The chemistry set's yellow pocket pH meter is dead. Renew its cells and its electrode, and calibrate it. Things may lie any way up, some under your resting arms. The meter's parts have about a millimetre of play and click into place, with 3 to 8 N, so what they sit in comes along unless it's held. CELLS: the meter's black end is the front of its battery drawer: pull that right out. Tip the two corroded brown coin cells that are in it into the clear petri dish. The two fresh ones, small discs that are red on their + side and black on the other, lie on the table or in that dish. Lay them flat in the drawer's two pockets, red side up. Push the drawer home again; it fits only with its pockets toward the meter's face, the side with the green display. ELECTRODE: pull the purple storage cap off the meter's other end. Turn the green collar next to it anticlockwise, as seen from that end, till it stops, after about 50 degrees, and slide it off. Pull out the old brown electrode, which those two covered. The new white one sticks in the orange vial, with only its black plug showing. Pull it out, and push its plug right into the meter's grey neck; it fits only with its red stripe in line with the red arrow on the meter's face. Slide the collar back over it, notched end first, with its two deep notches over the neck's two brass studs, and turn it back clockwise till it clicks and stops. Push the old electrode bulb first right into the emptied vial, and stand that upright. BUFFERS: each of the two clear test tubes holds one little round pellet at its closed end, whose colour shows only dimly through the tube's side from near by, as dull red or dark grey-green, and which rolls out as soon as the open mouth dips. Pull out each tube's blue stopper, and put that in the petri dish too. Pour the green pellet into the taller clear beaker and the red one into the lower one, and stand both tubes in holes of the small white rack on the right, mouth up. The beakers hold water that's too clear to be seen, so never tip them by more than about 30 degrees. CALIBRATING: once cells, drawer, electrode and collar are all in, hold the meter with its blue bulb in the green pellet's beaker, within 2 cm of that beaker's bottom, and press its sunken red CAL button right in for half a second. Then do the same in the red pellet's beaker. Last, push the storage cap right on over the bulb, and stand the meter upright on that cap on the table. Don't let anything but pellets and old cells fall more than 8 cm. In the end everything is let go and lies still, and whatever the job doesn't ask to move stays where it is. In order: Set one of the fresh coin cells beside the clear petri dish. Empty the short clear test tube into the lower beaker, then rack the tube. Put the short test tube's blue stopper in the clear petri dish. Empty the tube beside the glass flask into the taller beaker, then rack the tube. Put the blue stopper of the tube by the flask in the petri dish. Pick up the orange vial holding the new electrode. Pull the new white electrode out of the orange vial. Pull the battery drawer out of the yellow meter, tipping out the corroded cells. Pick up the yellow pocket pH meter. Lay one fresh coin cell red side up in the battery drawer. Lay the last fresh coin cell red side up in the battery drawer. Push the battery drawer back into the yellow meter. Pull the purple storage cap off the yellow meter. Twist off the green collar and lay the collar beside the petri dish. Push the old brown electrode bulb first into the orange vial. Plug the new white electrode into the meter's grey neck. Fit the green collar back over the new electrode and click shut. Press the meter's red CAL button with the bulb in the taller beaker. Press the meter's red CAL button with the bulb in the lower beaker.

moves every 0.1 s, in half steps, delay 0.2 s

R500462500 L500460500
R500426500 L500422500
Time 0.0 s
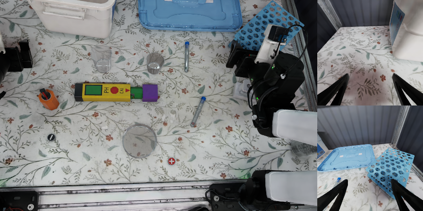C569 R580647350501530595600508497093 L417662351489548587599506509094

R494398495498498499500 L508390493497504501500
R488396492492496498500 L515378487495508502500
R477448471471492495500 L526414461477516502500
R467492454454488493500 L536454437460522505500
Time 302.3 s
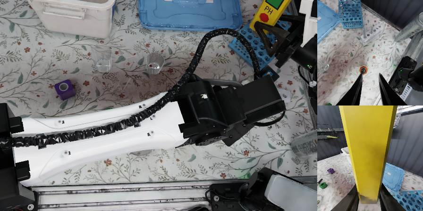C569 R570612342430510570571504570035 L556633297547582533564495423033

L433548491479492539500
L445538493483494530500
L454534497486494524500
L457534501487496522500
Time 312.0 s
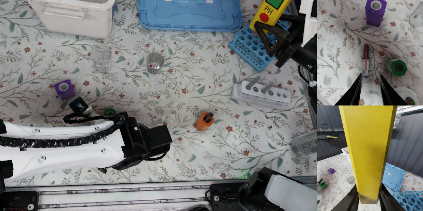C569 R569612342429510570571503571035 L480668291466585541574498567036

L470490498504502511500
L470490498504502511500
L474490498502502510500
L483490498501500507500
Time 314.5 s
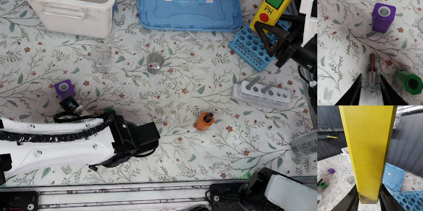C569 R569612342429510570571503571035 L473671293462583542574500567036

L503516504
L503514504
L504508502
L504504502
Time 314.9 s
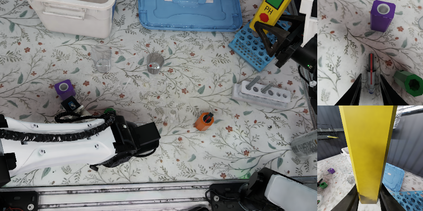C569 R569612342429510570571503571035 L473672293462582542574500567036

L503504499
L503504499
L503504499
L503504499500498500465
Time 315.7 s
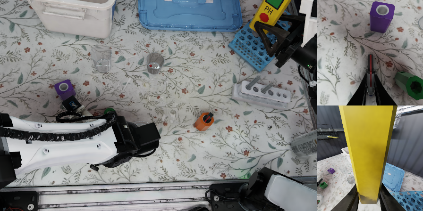C569 R569612342429510570571503571035 L473673293461581543575501566014

L505504498499498497487
R473502487489492504490 L505482498
R444504472478482505490 L505462498
R444502470477482506490 L505458498
R436498463475480505490 L518436495504506500490
R437502460472480506490 L530418495511514501490
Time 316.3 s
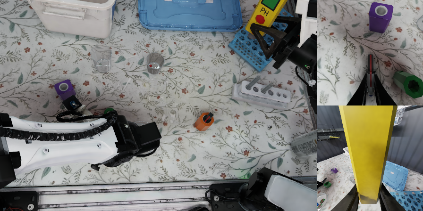C569 R566613341427513567568509573035 L474672294461581543575500566014

R436504462470478505490 L536408495515518501490
R434504458468478506490 L546404492521522504490
R431506455465478507490 L549406491524524505490
R437506455468480506490 L542416492523522507490
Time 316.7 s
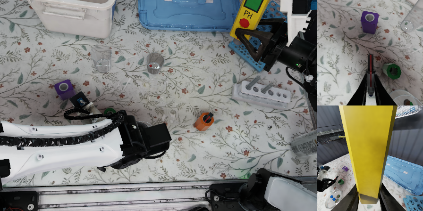C569 R557613337420518557560519578035 L480665294465580548578497562014

R436506455467480508490 L545422486527524509490
R434502454465478507490 L546426483529524510490
R440500459468482506490 L541438485527522509490
R438500458465480507490 L544438484528522507490
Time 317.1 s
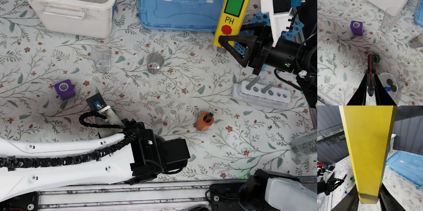C569 R546614332413523544549532581035 L490655292472575560586491551014

R435504456462480508490 L546436483530522506490
R444506461465482507490 L544440484529520505490
R441506462463482506490 L546432483530522504490
R437506460461480507490 L546424485531524504490
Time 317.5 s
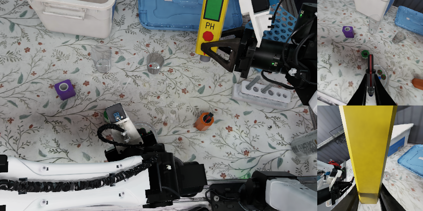C569 R536614326408525530539545581035 L499649288479567571591487539014

R444504465466482505490 L539428488530522504490
R444502463466482505490 L540418491530522504490
R443500463465482507490 L537410494531524504490
R443498463468480506490 L536408495531524504490
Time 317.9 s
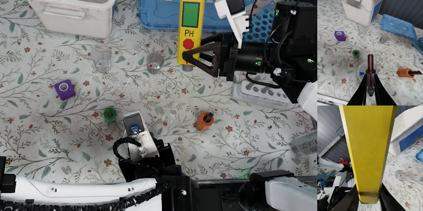C569 R527615321405526517530558576035 L507643285488559580594482528014

R436498459465478507490 L522426495524518505490
R429494458464476509490 L507446499517512506490
R442488464472478511490 L499458502511508505490
R445484466474478512490 L497464501509506504490
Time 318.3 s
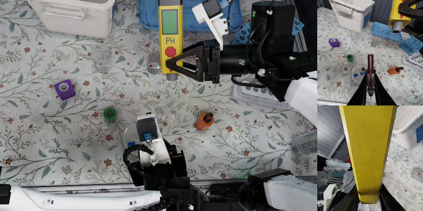C569 R518618315404527504522571567035 L513635284495551586596480518014

R453480470479480512490 L498466499510504503490
R450480466480478513490 L498466499508504502490
R454480466483480512490 L498470499506504501490
R471478477488484510490 L499478497
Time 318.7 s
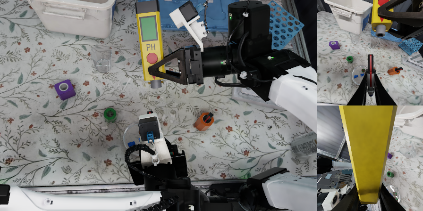C569 R509619311403524493516580558035 L513634285495549587597482516014

R484480483494488508490 L495478506
R491482487496490507490 L494478513
R493482487501492507490 L494478517
R493482487501492507490 L495484520
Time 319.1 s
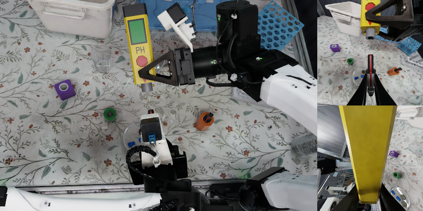C569 R505619309403522488512584553035 L513631285496547588598483514014

R493484487501492507490 L496492522
R495486488502492505490 L495494524
R496490491500494504490 L494496521500496496490
R498494495 L495500515
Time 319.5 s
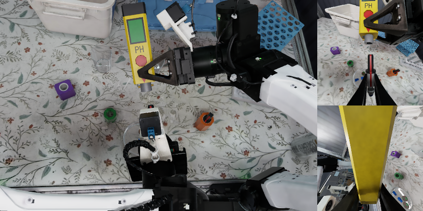C569 R505617309403520486510584553035 L512628286497547588598483513014

L496504512
L497506510
L497504510
L497506510
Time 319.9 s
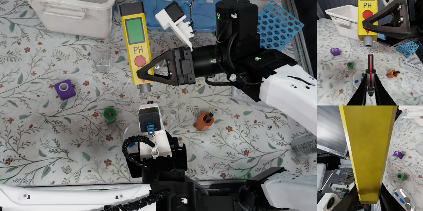C569 R504616308403518484507584553035 L512627287496546589598483513014

L496504507
L498502504
hold
hold
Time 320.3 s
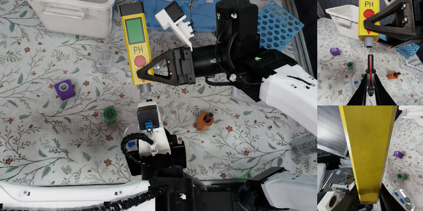C569 R504616308403518484507584553035 L512628288496546588597482514014

hold
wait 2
L496500504
L491500509500502500490
L489498513500504500490
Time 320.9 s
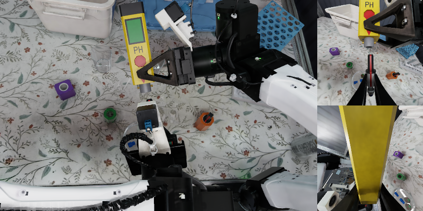C569 R504616308403518484507584553035 L512627289496546588597481514014

L493496510
L503494508
L505496507
L504498504
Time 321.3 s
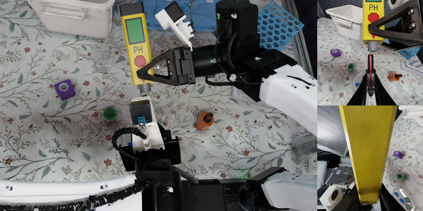C569 R504616308403518484507584553035 L509627290497546589597481513014

L503500504
hold
hold
hold
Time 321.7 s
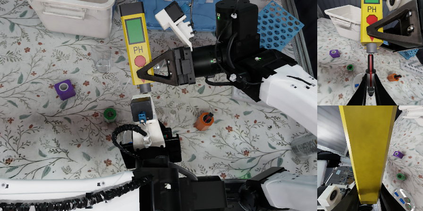C569 R504616308403518484507584553035 L510627291497546589597481513014

L503500499
L503498499498500499490
hold
hold
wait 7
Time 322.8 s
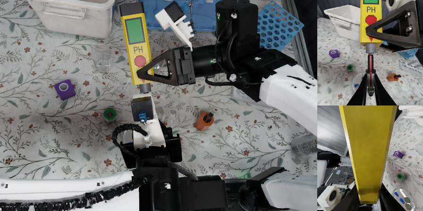C569 R504616308403518484507584553035 L510626291498546589597481512014

hold
hold
L499500502
L499498506
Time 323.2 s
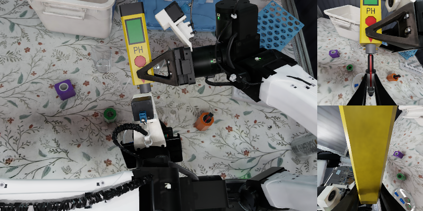C569 R504616308403518484507584553035 L510626291498547588597481512014

L498496508
L499494511
L501494507
L502494505
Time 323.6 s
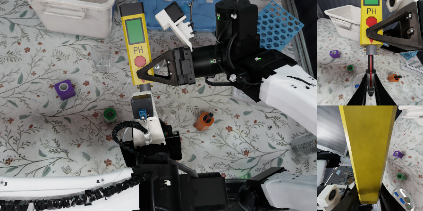C569 R504616308403519484507584553035 L510626292497547588597482513014

L501496503
L502496501
hold
hold
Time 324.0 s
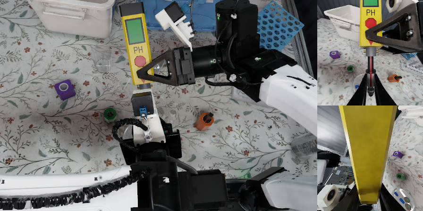C569 R504616308403519484508584553035 L510626293497547588598482513014

hold
hold
hold
hold
hold
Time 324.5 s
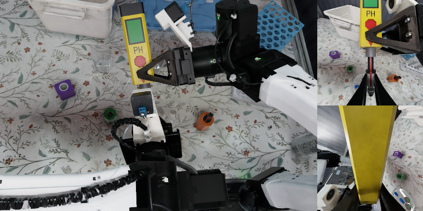C569 R504616308403519484508584553035 L510625293498547588597481513014

L496496507
L496494513
L494492517
L494492517
R500502496498498499490 L493490519
R501504494 L490488520504500504490
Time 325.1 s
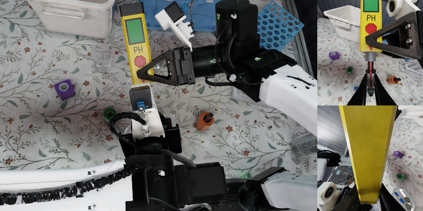C569 R504616308403519484507584553035 L509624295498547588597480513014

R501508489494496499490 L489486521506498505490
R501510485492494498490 L487484522509496504490
R501512480487494498490 L484478528512494504490
R501514476486492497490 L482474531514492503490
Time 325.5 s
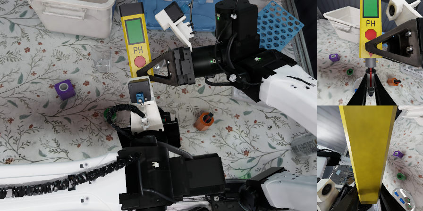C569 R504616308403519484507585553035 L509623297498548588597481513014

R502516474484492496490 L481474529516492504490
R504518470481490497490 L479470532516490504490
R503520468479490496490 L477468533519490503490
R504520466478488496490 L476466535519490503490
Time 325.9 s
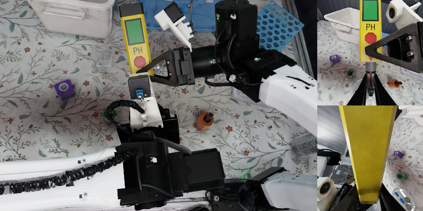C569 R504616308403519484507584553035 L508622298497547588598482513014

R504520464478488496490 L477468533519490503490
R504520464478488496490 L477468533520490501490
R504518473481490497490 L483474525515492501490
R504514479484492496490 L487480518512494499490
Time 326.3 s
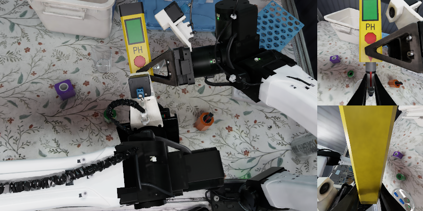C569 R504616308403519484507584554035 L508622298497547588598483513014

R504512484487494498490 L491484513509494500490
R504510487489496499490 L493488510509496500490
R504508491492496498490 L495490506506496501490
R503506495494498499490 L499494502504498500490
R503502499496500498490 L501498498503500499490
R503500504498500499490 L503502495500500500490
R503500504 L503502495
L503502495
L502502496
L502502496
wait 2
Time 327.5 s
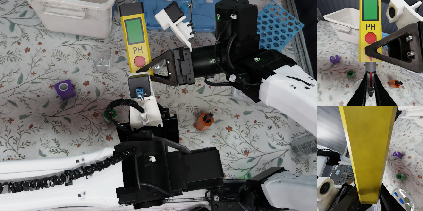C569 R504617308403519484508584554035 L508622298497548588598482513014

hold
hold
hold
hold
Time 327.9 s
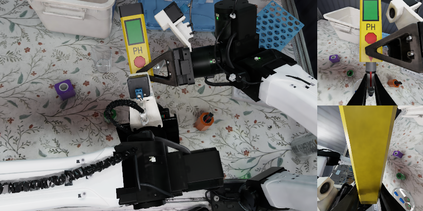C569 R504617308403519484508585553035 L508623298497548588597482513014

hold
hold
hold
hold
L502502501502500501525
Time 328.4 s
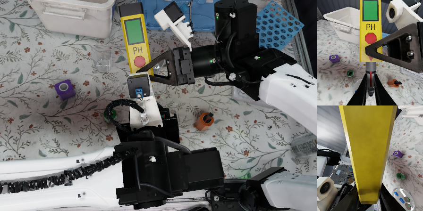C569 R504617308403519484508585553035 L508622298497548588597482513014

L502502501500500500525
L502502501500500500520
hold
hold
hold
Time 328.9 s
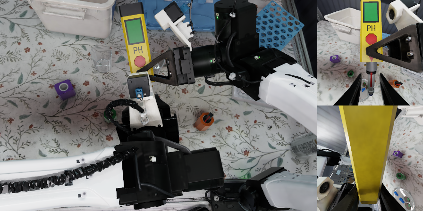C569 R504617308403519484508585553035 L508622298497547588598482513037

L502488474
L502472447
L494478426488510505519
L477492420476518513519
L461512436465522521510
L455516446457526519500
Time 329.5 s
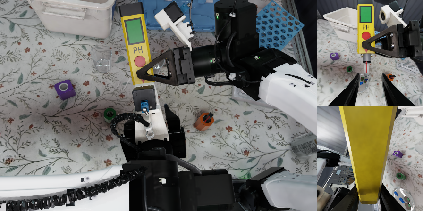C569 R504617308403519484508585553035 L511619291501548588598482509051

R527512500501512498490 L455522464456528521500
R554524500501522498490 L460534473455530522500
R557528497499522497490 L471536481462524519500
R564534498500526496490 L475542492462524519500
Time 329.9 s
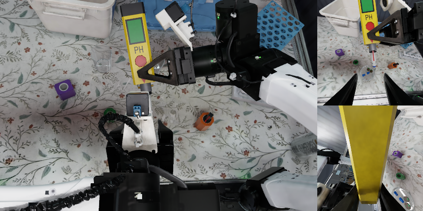C569 R506617308403519486509585552035 L506619284506561579600490500056

R564536501499528493490 L479544498459526515500
R558538500499524493490 L483536498463524511500
R563542500497526492490 L485536504462528508500
R568548498496528491490 L486540506461530507500
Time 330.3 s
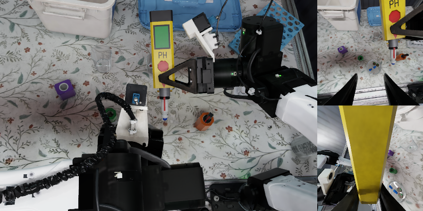C569 R517621308402520499516584551035 L502625285504573568600501493056

R563550494493524492490 L488538505465526507500
R537538489492514494490 L490542511462530505500
R512526488494506495490 L490550515459534506500
R504522488493502496490 L485560526454536508500
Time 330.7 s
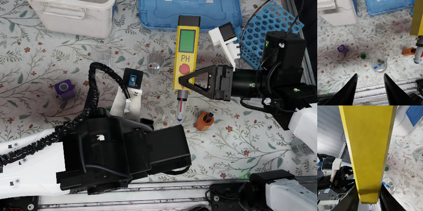C569 R527624310403521513525583549035 L498630289504582557598507484056

R502520487493502496490 L485562530452538507500
R503520490493502496490 L492568525450542506500
R501520489493502496490 L496578522449544508500
R502518492493502496490 L496582518447544507500
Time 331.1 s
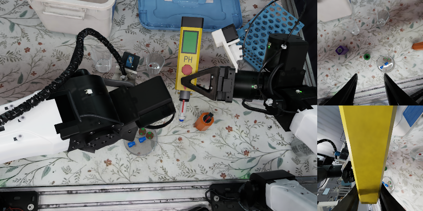C569 R528625309403522513525583549035 L493637297502592540596510473056

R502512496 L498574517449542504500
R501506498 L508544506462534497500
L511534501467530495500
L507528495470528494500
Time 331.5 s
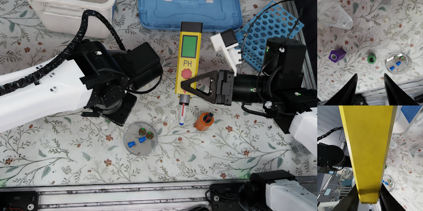C569 R528627308404523513527585546035 L488651303496598517590511457056

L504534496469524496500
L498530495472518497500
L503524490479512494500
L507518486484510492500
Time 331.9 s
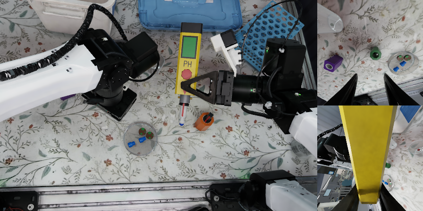C569 R528627308404524514527585546035 L488657306496600506584507446056

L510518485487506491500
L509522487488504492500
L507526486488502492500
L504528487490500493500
